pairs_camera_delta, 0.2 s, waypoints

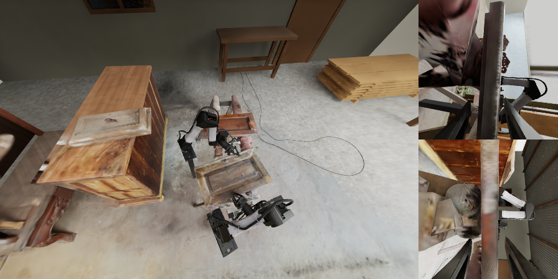R 152 359 832, -67 -60 44, -3 -57 -82, 52. L 212 123 981, 72 66 -22, 11 -41 -90, 52. Camera 1667, 0 -56 -83

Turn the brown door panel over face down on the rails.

R: position x=-3 y=-3 z=+1 rotation rx=+0.2 ry=+0.4 rz=-0.7 grip=-26 | L: position x=+4 y=-1 z=-11 rotation rx=-0.1 ry=+1.6 rz=+0.5 grip=-26
